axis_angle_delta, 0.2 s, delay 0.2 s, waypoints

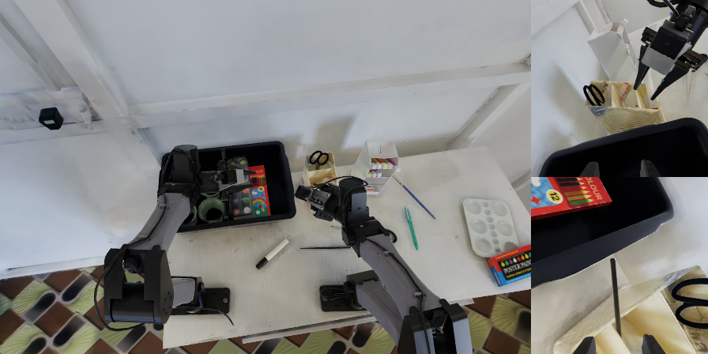R 289 -128 126, 73 39 -57, 69 -42 60, 33. L 287 57 214, 17 -96 -21, -92 -8 -39, 29. Camera -89 15 900, 49 0 -87, -2 -100 -2

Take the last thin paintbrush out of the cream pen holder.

right position: 0.0 0.2 0.3; rotation: 0.84 -0.19 0.50 0.7; gripper: 3.3
left position: 0.0 0.0 0.0; rotation: 0.44 -0.59 -0.67 0.3; gripper: 2.9
